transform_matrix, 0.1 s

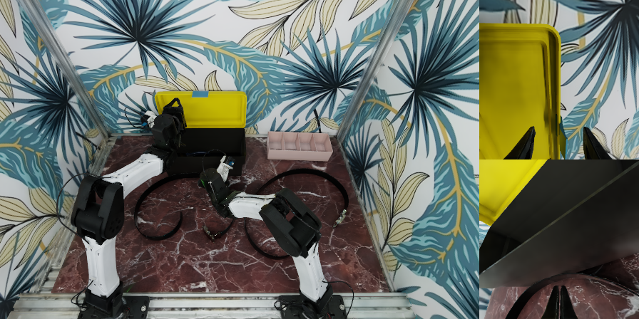R 443 36 112, 87 26 -42, -7 -78 -63, 0. L 604 151 306, 100 1 5, -5 0 100, 48. Camera -106 -59 894, 62 -2 -79, -1 -100 2
right matrix: 0.488 -0.075 0.870 0.443 -0.577 -0.775 0.257 0.036 0.655 -0.627 -0.422 0.112; gripper: 0.000
left matrix: -0.013 -0.052 0.999 0.604 1.000 -0.002 0.013 0.151 0.001 0.999 0.052 0.306; gripper: 0.048

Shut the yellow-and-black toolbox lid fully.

right matrix: 0.426 -0.082 0.901 0.460 -0.640 -0.731 0.236 0.043 0.639 -0.677 -0.364 0.107
left matrix: -0.004 -0.052 0.999 0.606 1.000 -0.005 0.003 0.148 0.005 0.999 0.052 0.301
